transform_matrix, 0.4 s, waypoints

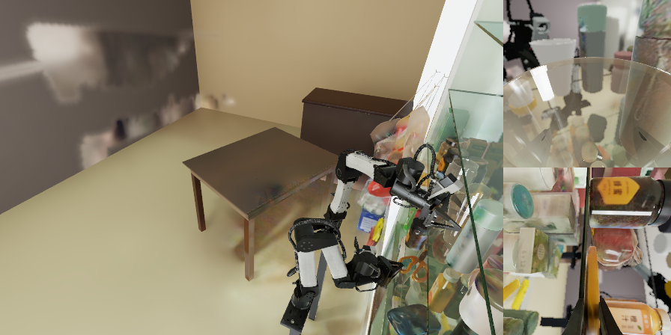R 297 -17 274, 70 71 -6, 5 4 100, 13. L 378 -87 604, 93 -37 -7, -37 -93 -1, 79. Camera 129 -884 1160, -39 74 -54, 89 46 0
right matrix: -0.710 0.050 0.702 0.297 0.704 0.039 0.709 -0.017 0.008 0.998 -0.063 0.274; gripper: 0.013
left matrix: 0.058 -0.375 0.925 0.378 -0.031 -0.927 -0.374 -0.087 0.998 -0.007 -0.065 0.604; gripper: 0.079

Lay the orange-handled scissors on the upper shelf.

right matrix: -0.705 0.046 0.708 0.290 0.709 0.035 0.704 -0.007 0.008 0.998 -0.058 0.296; gripper: 0.005
left matrix: 0.057 -0.373 0.926 0.375 -0.029 -0.928 -0.372 -0.085 0.998 -0.005 -0.064 0.627; gripper: 0.070
